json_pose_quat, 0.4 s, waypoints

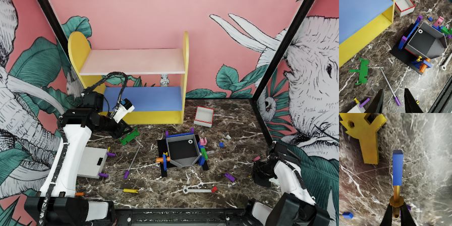R 165 -364 58, 13 7 -99, -94 32 -10, 10. L 299 214 286, 38 -51 -77, -72 -69 9, 28. Camera -112 36 878, 64 0 -77, -1 -100 0
{"right": {"position": [0.165, -0.364, 0.058], "rotation": [0.074, -0.585, 0.808, -0.011], "gripper": 0.010}, "left": {"position": [0.299, 0.214, 0.286], "rotation": [0.172, 0.872, -0.355, 0.290], "gripper": 0.028}}

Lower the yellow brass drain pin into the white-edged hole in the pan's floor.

{"right": {"position": [0.197, -0.344, 0.080], "rotation": [0.137, -0.685, 0.714, -0.050], "gripper": 0.000}, "left": {"position": [0.306, 0.159, 0.303], "rotation": [0.237, 0.814, -0.458, 0.269], "gripper": 0.027}}
